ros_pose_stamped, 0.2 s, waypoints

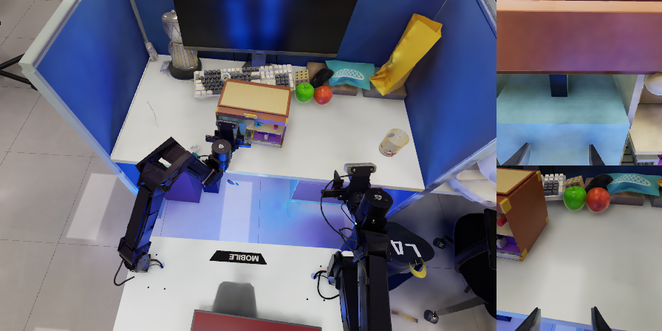R 264 -295 197, 93 12 -33, 13 -99 -2, 31. L 500 59 69, 98 -13 -16, -13 -99 2, 40. Camera -118 -21 908, 48 1 -88, 6 -100 2
right_pose: {position: {x: 0.2636, y: -0.2952, z: 0.1973}, orientation: {x: -0.815, y: -0.046, z: -0.576, w: 0.044}}
right_gripper: {position: 0.0309}
left_pose: {position: {x: 0.5001, y: 0.0587, z: 0.0694}, orientation: {x: 0.760, y: -0.041, z: 0.646, w: 0.051}}
left_gripper: {position: 0.0399}

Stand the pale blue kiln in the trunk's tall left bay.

right_pose: {position: {x: 0.2636, y: -0.2952, z: 0.1972}, orientation: {x: -0.815, y: -0.046, z: -0.576, w: 0.044}}
right_gripper: {position: 0.0318}
left_pose: {position: {x: 0.5050, y: 0.0597, z: 0.0675}, orientation: {x: 0.763, y: -0.042, z: 0.643, w: 0.049}}
left_gripper: {position: 0.0400}
